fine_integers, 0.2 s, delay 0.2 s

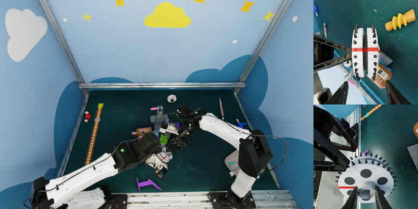R 206 5 172, -41 69 -59, 81 -3 -59, 29. L 191 70 201, 49 -39 -78, -39 70 -60, 60. Camera -112 78 906, 63 -3 -78, -2 -100 2
20640,548,17180,-17690,-13212,-1204,2870,19087,6975,20118,-7738,25401,-7761,5951

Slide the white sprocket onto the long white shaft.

20640,548,17180,-17690,-13212,-1204,0,19570,6640,20022,-7817,25292,-7784,6024
